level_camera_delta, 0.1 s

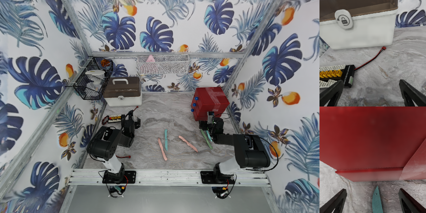R 359 806 507, -6 52 85, 100 6 4, 81. L -222 785 519, -15 31 94, 98 15 11, 93. Camera 862, 0 77 63, 100 0 0

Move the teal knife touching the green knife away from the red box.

R510493477479486495486
